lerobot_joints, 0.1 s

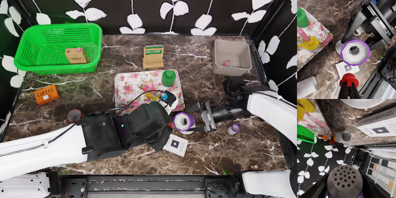R joints 4 86 46 -52 -62 69, 212 -142 129, -7 88 -46, -94 -21 -27, 51. L joints -71 82 64 -29 -8 -27, 169 -59 192, 35 -57 -74, -66 -71 24, 5. Camera -3 -2 719, 45 -1 -89, 0 -100 1
{"right_j1.pos": 3.6, "right_j2.pos": 86.2, "right_j3.pos": 45.7, "right_j4.pos": -52.3, "right_j5.pos": -62.3, "right_j6.pos": 69.3, "right_grip.pos": 55, "left_j1.pos": -71.4, "left_j2.pos": 82.4, "left_j3.pos": 63.9, "left_j4.pos": -29.1, "left_j5.pos": -7.7, "left_j6.pos": -26.7, "left_grip.pos": 5}

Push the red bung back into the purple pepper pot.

{"right_j1.pos": 3.6, "right_j2.pos": 86.2, "right_j3.pos": 45.7, "right_j4.pos": -52.3, "right_j5.pos": -62.3, "right_j6.pos": 69.3, "right_grip.pos": 43, "left_j1.pos": -70.5, "left_j2.pos": 88.4, "left_j3.pos": 69.9, "left_j4.pos": -29.8, "left_j5.pos": -5.9, "left_j6.pos": -25.5, "left_grip.pos": 0}
